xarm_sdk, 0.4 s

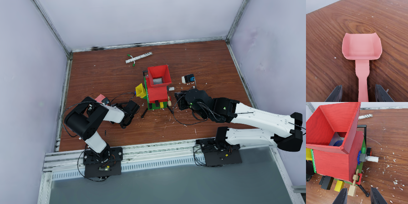R 197 -100 231, 77 35 -54, 28 -94 -21, 28. L 254 280 20, 62 61 -49, 69 -72 -2, 41. Camera -199 45 936, 46 -2 -89, -9 -100 -2
right.set_servo_cartesian([196.5, -100.0, 230.6, -158.2, -54.8, -1.4])
right.set_gripper_position(271)
left.set_servo_cartesian([254.2, 279.5, 20.0, -177.7, -60.7, 41.8])
left.set_gripper_position(396)

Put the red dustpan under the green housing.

right.set_servo_cartesian([196.5, -99.9, 230.7, -158.2, -54.8, -1.4])
right.set_gripper_position(276)
left.set_servo_cartesian([264.5, 283.1, 15.2, -180.2, -60.5, 43.6])
left.set_gripper_position(400)
